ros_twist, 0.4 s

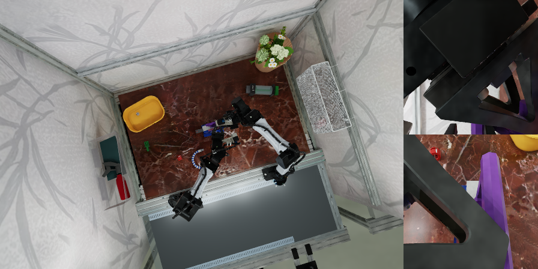R 374 -18 175, 0 74 -67, 100 1 0, 23. L 368 -2 219, 91 -36 -19, -21 -2 -98, 23. Camera 285 116 1378, 5 -1 -100, -27 -96 0

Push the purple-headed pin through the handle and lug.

right_twist: {linear: {x: -0.004, y: -0.008, z: 0.011}, angular: {x: 0.00, y: 0.00, z: 0.00}}
right_gripper: {position: 0.022}
left_twist: {linear: {x: -0.018, y: 0.000, z: 0.006}, angular: {x: 0.00, y: 0.00, z: -0.01}}
left_gripper: {position: 0.023}
